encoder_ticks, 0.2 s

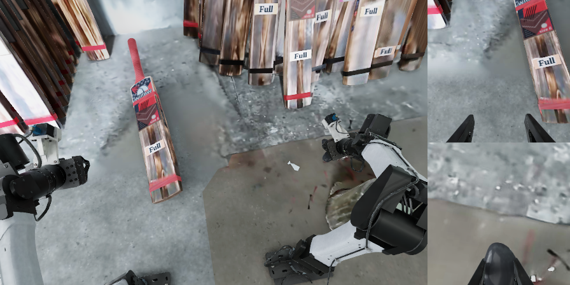R joints -39 102 65 -28 -17 -49, 346 -469 64, 50 -3 -87, 20 -97 14, 30. L joints 20 76 81 -62 11 16, 319 333 257, 57 0 -82, 1 -100 0, 58. Camera 65 10 783, 45 -7 -89, -16 -99 0
1602,3212,2786,1731,1855,1486,30,2277,2913,2968,1347,2178,2231,58

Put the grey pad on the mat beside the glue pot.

1594,3266,2803,1753,1833,1508,0,2277,2913,2968,1347,2178,2231,58
